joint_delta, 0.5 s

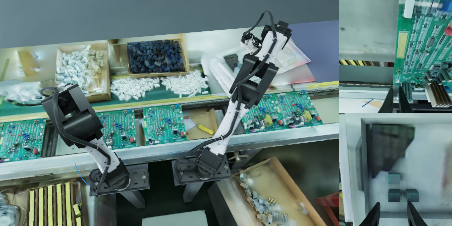R joints -39 130 121 -71 -16 -55, 404 -426 363, 31 11 -94, 30 -95 -1, 35. L joints 27 99 54 -61 -5 22, 182 273 269, -27 -4 -96, 9 -100 2, 7. Camera -202 3 1106, 49 -7 -87, -12 -99 1

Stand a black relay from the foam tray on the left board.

R506508479528504508501 L500519489523500501493
